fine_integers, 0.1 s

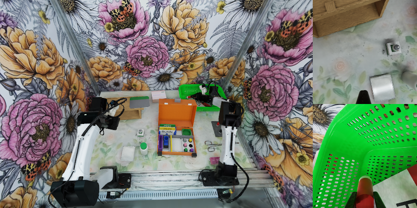R 612 -263 62, 59 66 -46, 19 -67 -72, 21. L 253 291 235, 46 -12 -88, -25 -97 0, 0. Camera -155 65 881, 65 -2 -76, -2 -100 0
61185,-26329,6217,-21486,1090,-8262,2142,25260,29116,23542,29675,-3838,7412,0

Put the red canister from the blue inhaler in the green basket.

60524,-26894,7172,-21504,1152,-8166,3624,25233,29120,23537,29680,-3835,7391,12
